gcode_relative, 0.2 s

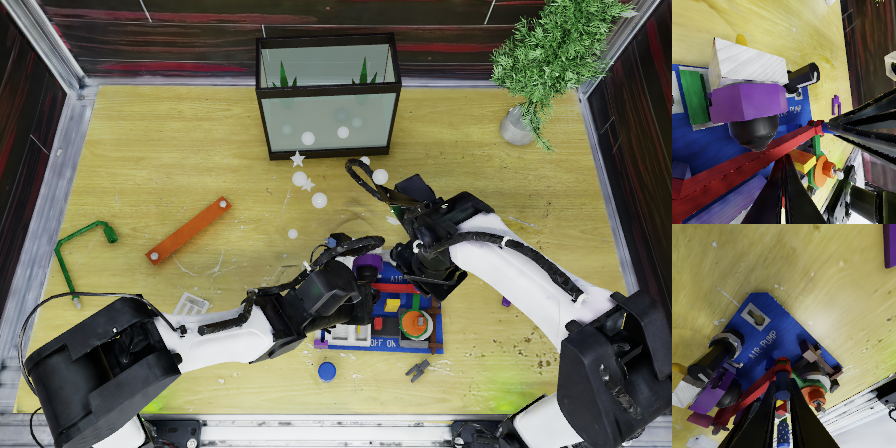R 251 -160 77, 0 -1 -100, -73 -68 1, 14. L 235 -81 52, 35 -68 -64, -19 -72 66, 0. Camera 4 -5 857, 42 -1 -91, 0 -100 1

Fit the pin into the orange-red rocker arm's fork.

T1 G91 G1 X0.0 Y0.0 Z0.0 A0.0 B0.0 C0.0 S29.3
T2 G91 G1 X-8.7 Y10.7 Z12.0 A2.6 B-2.7 C-5.9 S0.0
